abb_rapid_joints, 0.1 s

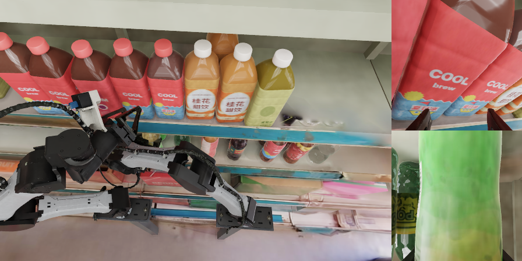R joints 75 129 103 -69 60 -86, 250 140 447, 83 -26 -49, 29 96 -1, 63. L joints -71 34 72 -49 -49 -41, 166 135 755, 92 -37 -13, -25 -81 53, 55. Camera -146 -45 1236, 49 2 -87, 6 -100 1
T_ROB_R: MoveAbsJ [75.0,128.6,103.2,-68.7,60.5,-86.2], vmax, fine, tool0;
T_ROB_R: g_MoveTo 63.3;
T_ROB_L: MoveAbsJ [-70.9,34.5,71.5,-48.9,-48.7,-41.4], vmax, fine, tool0;
T_ROB_L: g_MoveTo 55.3;

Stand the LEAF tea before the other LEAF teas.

T_ROB_R: MoveAbsJ [74.9,128.6,101.4,-67.3,60.4,-87.2], vmax, fine, tool0;
T_ROB_R: g_MoveTo 21.9;
T_ROB_L: g_MoveTo 55.8;
